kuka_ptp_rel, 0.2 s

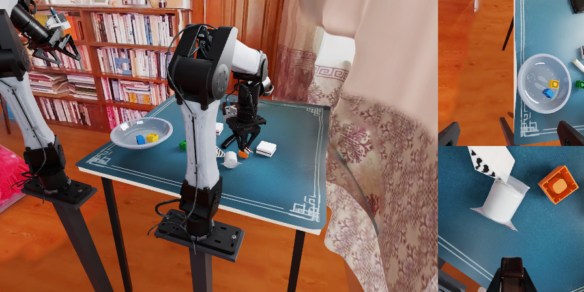R joints -8 91 69 -70 -1 -57, 265 -265 98, -3 2 -100, 75 -66 -4, 18. L joints 42 86 105 -89 30 32, 272 359 303, 55 -18 -82, 0 -98 21, 95. Camera -377 -416 515, 79 29 -54, 34 -94 0

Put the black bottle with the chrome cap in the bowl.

R: PTP_REL {A1 6.06, A2 0.96, A3 1.00, A4 0.30, A5 -0.04, A6 7.03}
R: GRIP(0.0)
